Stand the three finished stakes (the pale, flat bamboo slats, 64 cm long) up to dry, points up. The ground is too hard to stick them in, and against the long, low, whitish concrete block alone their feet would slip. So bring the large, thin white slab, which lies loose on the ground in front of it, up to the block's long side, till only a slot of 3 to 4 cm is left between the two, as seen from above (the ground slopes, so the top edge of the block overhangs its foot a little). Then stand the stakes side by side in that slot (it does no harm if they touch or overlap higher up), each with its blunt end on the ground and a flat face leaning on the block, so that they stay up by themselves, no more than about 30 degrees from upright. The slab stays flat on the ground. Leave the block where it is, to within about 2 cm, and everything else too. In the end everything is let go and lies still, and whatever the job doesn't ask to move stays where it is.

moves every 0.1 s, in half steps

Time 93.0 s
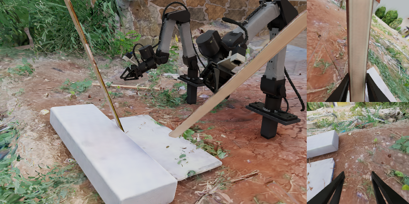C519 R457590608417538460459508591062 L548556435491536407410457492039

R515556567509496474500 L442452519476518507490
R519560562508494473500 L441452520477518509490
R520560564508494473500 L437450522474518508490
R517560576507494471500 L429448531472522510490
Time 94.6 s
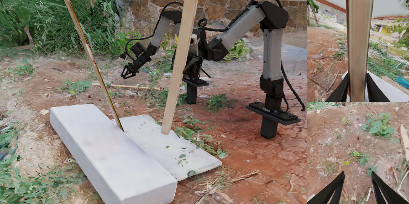C519 R451601656426562474467501594062 L518544457457509410411476540039

R525566553495496472500 L421462541480528514490
R527566549494496470500 L422464542480530514490
R528568551493496469500 L421464543478530513490
R525570563494496467500 L415462550476534512490
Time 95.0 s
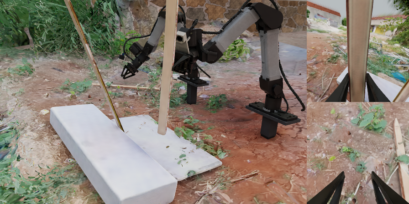C519 R450603666429566476468500595062 L511542462450505414415482549039

R528566551491498470500 L426466544480530514490
R532568546491498470500 L427466546480532514490
R532570546490496468500 L426466547479532515490
R528572561491498467500 L417468553478536513490
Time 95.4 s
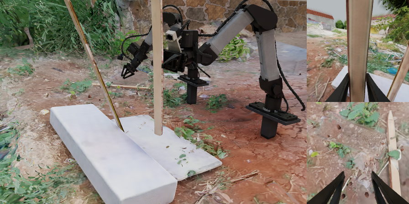C519 R449606680433572481470498595062 L502542468440500420420490560039

R531568547489500471500 L428470548480532514490
R535570546489500471500 L428474548480532514490
R536574548490500468500 L427474546480532514490
R529576563491500467500 L420476549479536515490
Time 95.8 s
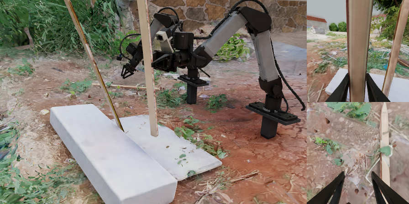C519 R447609692437576483471497596062 L494542474432497427427497568039

R534570549491502470500 L432478543481532515490
R539572548490502468500 L435482533484528516490
R539576548489502466500 L435484526485526518490
R532578560489502466500 L431486519487524519490
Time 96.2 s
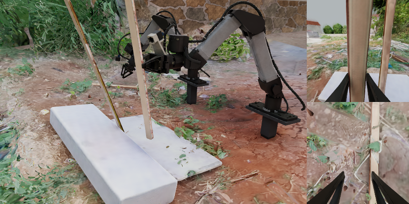C519 R445611704441580488472495596062 L486544477426495433433503574039

R538576544488502469500 L442486519489522520490
R545576537485502469500 L453488513491520519490
R544574528484502470500 L462486509495516521490
R538572527485502471500 L465482505496514522490
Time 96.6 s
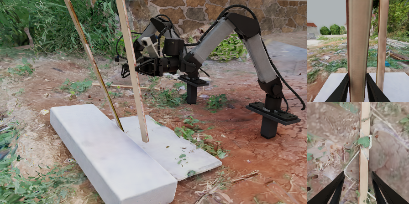C519 R445614714446584491473493596062 L481547478423495436436505577039

R540572523485502471500 L467482501496514522490
R544572513483502473500 L471484501496512522490
R542568505483502475500 L474482498496512522490
R544568496481502477500 L477480499496512522490
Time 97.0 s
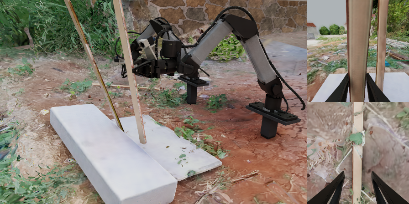C519 R445616720449586493474493596062 L479549478423495437437506577039

R543566495482502478500 L480478499496512522490
R539564497482502478500 L480476499496512522490
R538564498483502480500 L480476499496512522490
R539564500482502481500 L478478501496512522490
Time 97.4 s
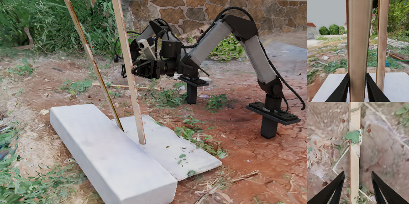C519 R444616723451587494474493596062 L478549477423495437437506577039

R540566494482502481500 L480478499496510522490
R541564489482502481500 L481478501496510522490
R542564483480502482500 L482476503496510522490
R539562480480502482500 L484474501496510522490
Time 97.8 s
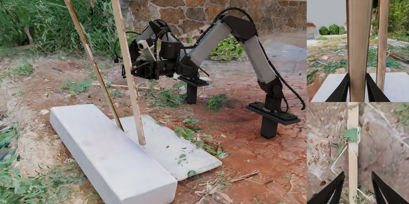C519 R445617724452588494474493596062 L478550477422495437437506577039

R537560479481502484500 L484474501496510522490
R538560481481502484500 L488474504496510522490
R538560481481502484500 L495472503497508519490
R533554481482502485500 L498468504498506518490
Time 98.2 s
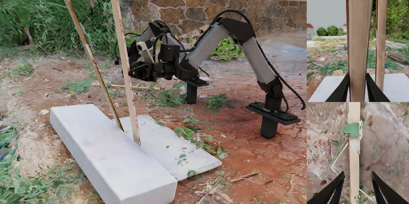C519 R448622724456589491475497597062 L476550477420491440440504580039

R523534484486502490500 L501468504499504516490
R509510489492500496500 L501476502498502511490
R497494495 L503488500499500506490
R493490497 L502496499
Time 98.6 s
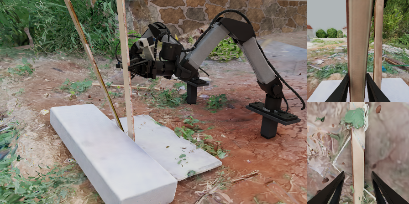C519 R450625722460591487475503597062 L476546477420486441441500581039

R494492499
R496496498 L502504499
R497496500 L502504499
R497496500 L500504497
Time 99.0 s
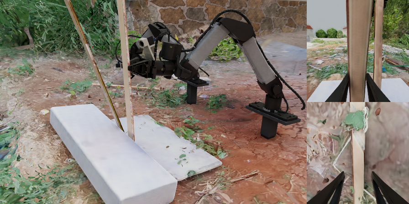C519 R450625722459590487475503597062 L476546477420486441441500581039

L502504499
L502504499
L502504499
L502504499
L502504499
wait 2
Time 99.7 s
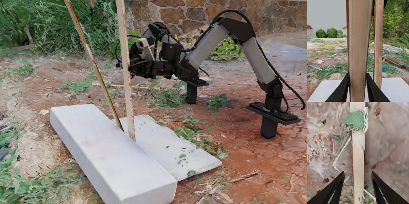C519 R450625722459590487475503597062 L476547477420486441441501581039

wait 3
R494510499 L499504498
R490520497 L496508498
R479542495 L492518496
R473560492 L488526494
R474562491 L488526494
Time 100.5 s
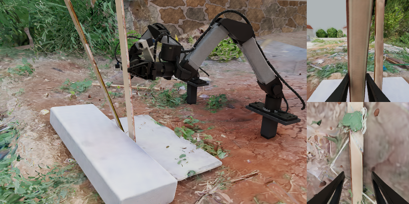C519 R448627722458590487475502597062 L475549477420487441440502580039

R478564486 L485530493502500503490
R477554492 L487526495
R477540499 L488514496502500506490
R482534498 L490516497502500506490
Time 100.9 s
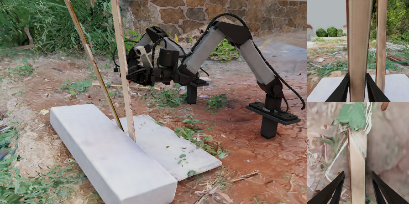C519 R446633721458590486475503597062 L474554476420489441440503580039

R488532496 L493514497502500506490
R489530495 L493514497503500508490
R492528496 L492516499503502505490
R494528495 L492516499503502505490
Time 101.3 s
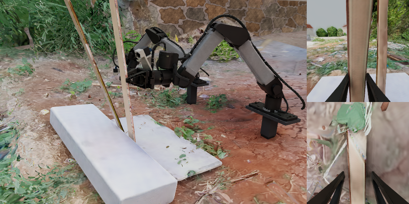C519 R445634721458590487475503597062 L474556476420490440440503580039

R494526495 L493514497503500505490
R495526496 L493512500505500507490
R497526495 L493512500503502508490
R498522494 L493510500503502508490
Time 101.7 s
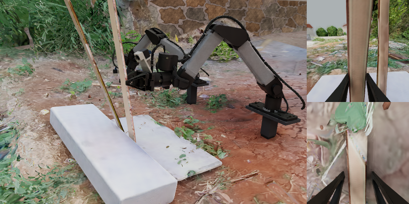C519 R444636721458590487475503597062 L474559475420491440440504580039

R500514497 L493506500503502508490
R500506500 L493506500503502508490
R502506499 L493506500503502508490
R502506499 L493506500505502507490
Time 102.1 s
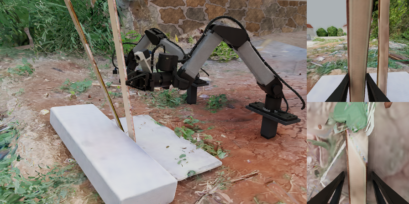C519 R444636721458590487475502597062 L474559475420491440440503580039

R502506499 L494506502505502507490
R502506499 L494506502505502507490
R503506498 L496506501503502505490
R503506498 L495506503
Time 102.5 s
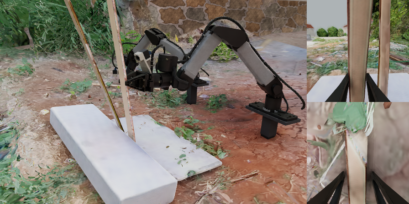C519 R444636721458590488476502597062 L473559475421489440439503580039

R503506498 L496506505
R503506498 L497506507
R503506498 L497504507
R503506498 L499504506
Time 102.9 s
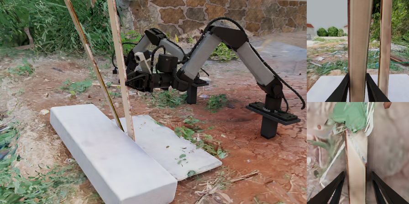C519 R444636721458590488476502597062 L473559474421489440439500579039

R503506498 L498506504
R503506498 L500506503
R503506498 L500504503
R503504498 L500506503
R503504498 L498506501
R503504498 L498506501
R503504498 L500506503
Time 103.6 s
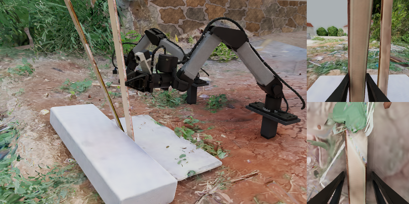C519 R444636721458590488476502597062 L473559474421489440440499580039

R503506498 L498504501
R503506498 L500506500
R503504498 L500504500
R503506498 L500506500
R503506498 L500506500
R503504498 L502504499
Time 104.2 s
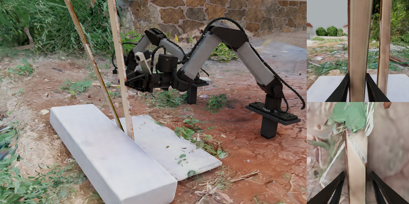C519 R444636721458590488476502597062 L473559474421489440440499580039

R503506498500500500460 L497506495501498494490
R503506498500500500460 L493508493503498493490
R507504495499500498460 L481510487506498488490
R507504495499500498462 L475514481510498486490
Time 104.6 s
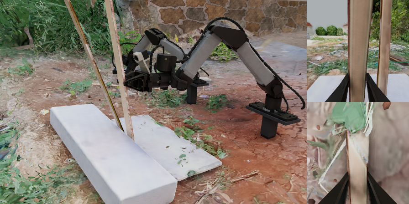C519 R443636721458590488475501597039 L471559474420491440440500580039

R507504495499500498462 L477514482508500487490
R507504495499500498462 L480514482509500489490
R507504495 L485514481509498491490
R507506495 L485516481508498490490
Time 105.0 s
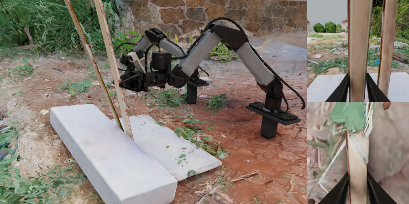C519 R443636721458590488475501597039 L468560473419497441441501581039

R507504495 L485516481508498490490
R507504495 L490514482507498493490
R507504495 L490514482507496493490
R507504495 L489514481507496493490
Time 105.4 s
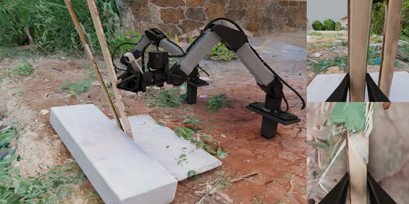C519 R443636721458590488475501597039 L466560472419501441441501581039

R507504495 L493512483505496494490
R507504495 L497512485505496497490
R507504495 L501510487
R507504495 L501508487
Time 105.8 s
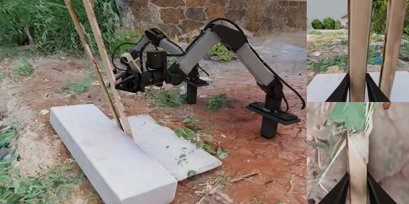C519 R443636721458590488475501597039 L465561471419503441441501581039

R507504495 L501508487
R507504495 L501508487
R507504495 L502508489
R507504495 L503506490
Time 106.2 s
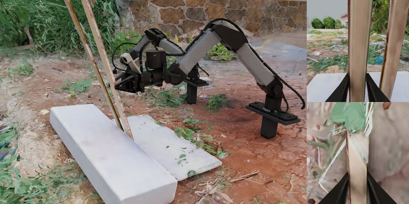C519 R443636721458590488475501597039 L465561471419504441441500581039

R507504495 L503506493
R507504495 L503506493
R507506495 L502506496
R507504495 L502506496
R507504495 L502506496
R507504495 L500506497
R507504495 L500504497
R507504495 L502506499
R507504495 L502504499
R507504495 L502504499
R507504495 L502504499
R507504495 L502504499
R507504495 L502504499
R507504495 L502504499
R507504495 L502504499
R507504495 L502504499
R507504495 L502504499
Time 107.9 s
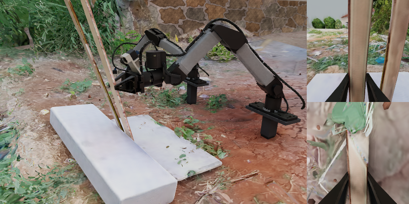C519 R443636721458590488475501597039 L465561470420504441441500580038

R507496495 L502502499
R507486495 L501500502
R507462495497500502490 L498498504499502498507
R507436495496500505490 L499496506
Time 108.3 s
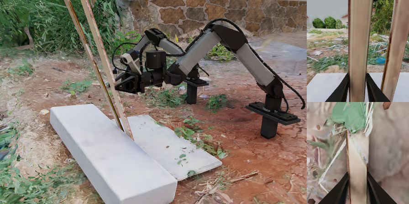C519 R443636721458590488475501597039 L465561470420504440440499580039

R505406494494500512490 L504496509499504498519
R503378493494500519490 L508494511497504500519
R496370501496500522490 L508492514498504501512
R479352491499498530490 L520476525498504504506
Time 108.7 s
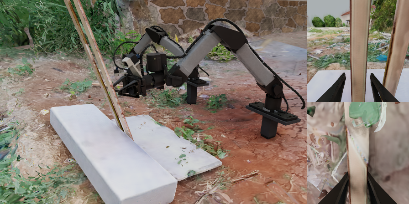C519 R447633716460590483475507597039 L466566470420507440440502580058

R470340482499498537490 L531464534499504508505
R471360486500500534490 L527456535497504510500
R468372496501500533490 L519420531497504519500
R463380479504498534490 L523390540496504525500
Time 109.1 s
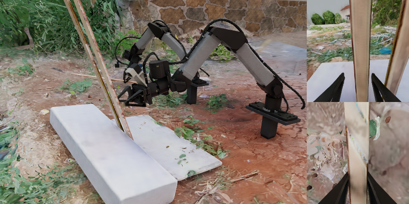C519 R448624713454587482476507597039 L472575471422514439439506579061

R469382453501496533490 L540386547496506525500
R469374431501496533490 L552392554499506523500
R458374454502496535490 L535396544497506524500
R455372456504496537490 L535404529501506519500
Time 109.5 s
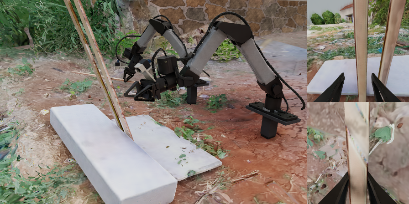C519 R449620703453586479475510596039 L479572476422515440440506580061

R459376455504498537490 L541414517504508512500
R469378439502498535490 L556424514508510504500
R467386450501496533490 L539424517507510507500
R462382449502496535490 L538432505508512501500
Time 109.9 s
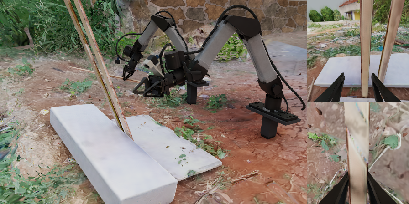C519 R448613692449583478474509596039 L487569477422519441440505580061

R464380449502498538490 L539448497511514495500
R472380436501498536490 L553464492514516488500
R467386450501496533490 L538456498511516495500
R463384450501496536490 L537458501511516492500
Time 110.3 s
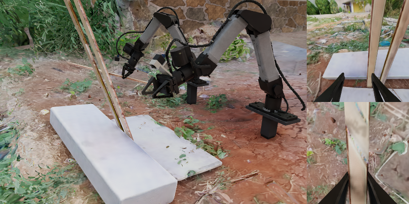C519 R448608682445580477473509596039 L495569472423530443442505581061

R467386445501498536490 L539464504514518488500
R476386431498498536490 L550468502516520484500
R472390446500498534490 L538462502511516492500
R469388449501498536490 L539466504513518491500
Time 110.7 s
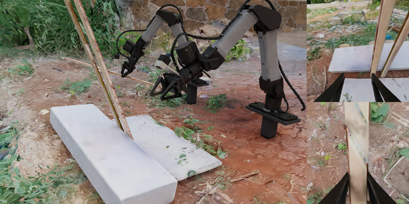C519 R448603671442577474471510595039 L502570469426542448445505583061

R470388447502500538490 L542474507514520488500
R477386433499498537490 L553478502516520484500
R473392448501498536490 L539468504510516490500
R470390450501500536490 L539468507510518490500
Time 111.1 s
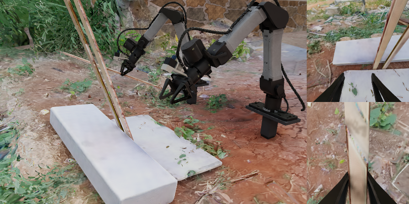C519 R449598660439574471469511594039 L510572465430555454447503585061

R473392451501502536490 L542472507510522486500
R478390434501500536490 L550470502513522484500
R478394447501500536490 L537460504508520490500
R474392450499500537490 L529454507507520493500
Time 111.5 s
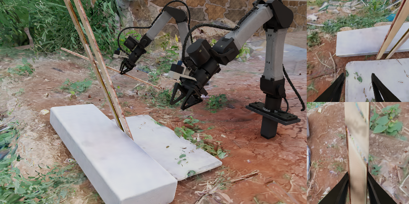C519 R449593649437571470467511594039 L519577462437567462450503587061

R476392448499502537490 L526450509505522494500
R478388434498502538490 L533450499507522493500
R478394447499502537490 L524446500503520498500
R476390448498502538490 L515444507501520502500
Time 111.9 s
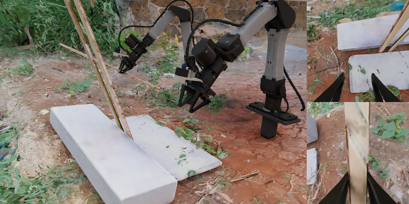C519 R450589639435568468466511593039 L526578460443576468453502588061

R476390448496504539490 L505446514501520504500
R480386433494502541490 L504444512501518504500
R479390446496502539490 L496440508497514510500
R479386446494502541490 L490438510495514513500
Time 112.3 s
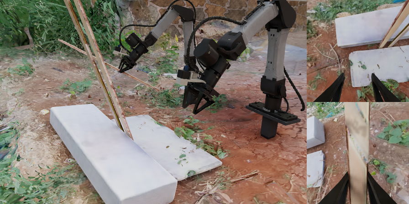C519 R450585628432566466464510593039 L528579460446580473455501589061

R479384446493504542490 L484438511493514515500
R483382431493504542490 L482436510494512516500
R481386445493504542490 L481436508493512517500
R479384446491504543490 L480434507493510517500
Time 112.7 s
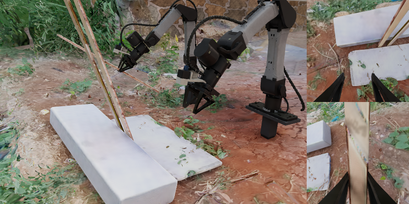C519 R451582617430562465462509592039 L528578461445580474457500590061

R479382446488506542490 L482440505493508517500
R483378431487504544490 L485456503494506512500
R484380445488504542490 L492484503496504505500
R482374447487504544490 L497500502
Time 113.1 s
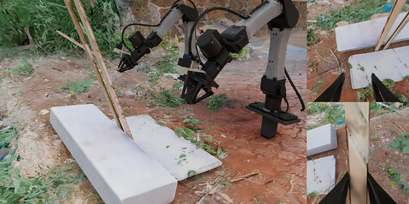C519 R453579606428559463460508591039 L527571461439575473460500592061

R481370445485506545490 L497506502
R482364429482506547490 L498506501
R481368445482504544490 L500506500
R474372470483506541490 L500506500
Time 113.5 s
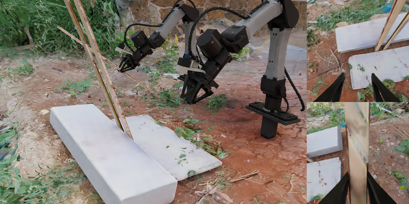C519 R455577596426556462457506590039 L526570461439575473460500592061

R470368467481508543490 L500508500
R471360445481506545490 L502508499
R473364448479504544490 L503508500
R476364434478502545490 L503508500
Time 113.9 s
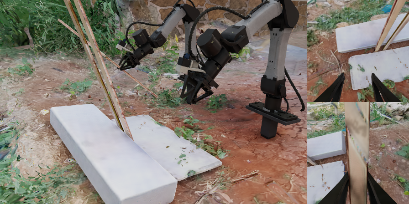C519 R455572588423550461457504590039 L526570460439574473460501592061

R472382461479506539490 L503508500
R476382448479506539490 L503508500
R480376433477504540490 L503508500
R483368417474504543490 L503508500
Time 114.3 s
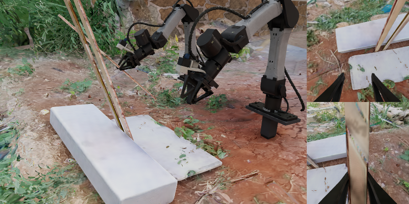C519 R456571582421547460456503590039 L526570460439574473460501592061

R480370441474504540490 L503508500
R477378467475506537490 L503506500
R477378467475508537490 L502506499
R481374445472508540490 L500504500
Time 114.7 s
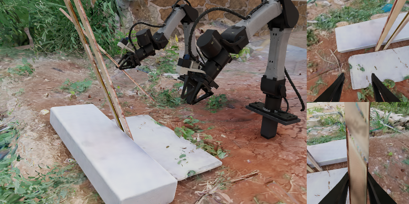C519 R456568572419541458455501589039 L526571461439575473460500592061

R487368419471504542490
R490372436472502540490
R483374465471506535490
R481372467471508535490
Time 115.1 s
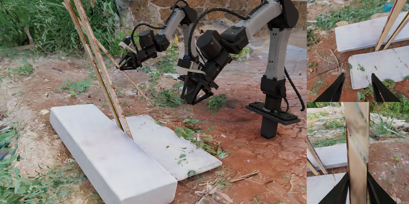C519 R458566561419536454451501587039 L526571461439575473460500592061

R484370445469506539490
R492368423468504542490
R497374436469502539490
R496370439469502539490
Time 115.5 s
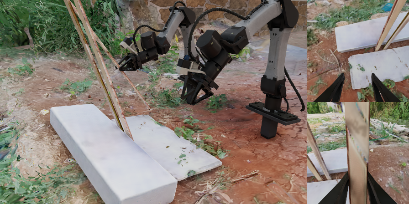C519 R459564550417529452450500587039 L526571461439575473460500592061

R492366440467504543490
R493362427466504546490
R499368442468502542490
R503370442467500543490
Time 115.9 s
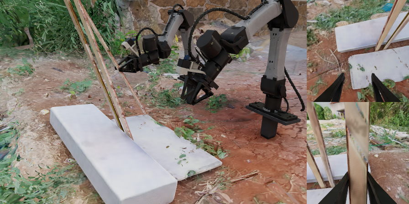C519 R460562539416520450449499586039 L526571461439575473460500592061

R501368443465502544490
R501366428460502548490
R503372449465502541490
R503376449464500542490
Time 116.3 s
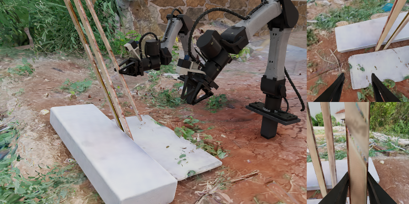C519 R462561526416508446446497584039 L526571461439575473460500592061

R499376447462500546490
R494374443458500549490
R493388449462498544490
R490394461465500537490
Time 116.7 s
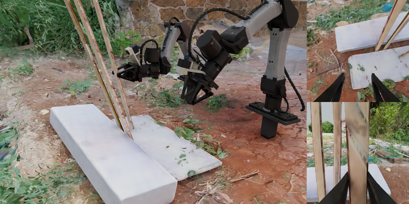C519 R460562515417495444444494583039 L526571461439575473460500592061

R483390473465500534490
R485388481465500530490
R487394492468500525490
R486398498469500522490
